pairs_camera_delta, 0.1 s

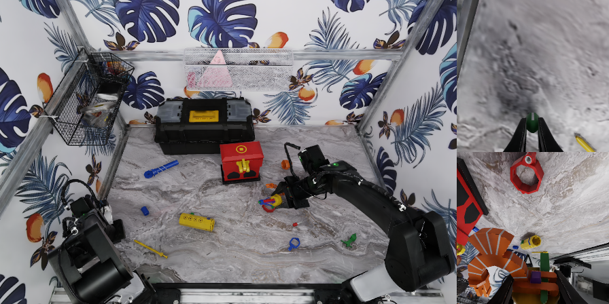R 160 160 832, -62 45 65, 25 89 -38, 41. L -393 296 885, -8 41 91, 93 -29 21, 14. Camera 900, 0 -63 -78

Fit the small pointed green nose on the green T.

R: position x=+0 y=+0 z=+0 grip=-41 | L: position x=+26 y=-69 z=-7 rotation rx=+6.8 ry=-2.9 rz=+0.4 grip=-14
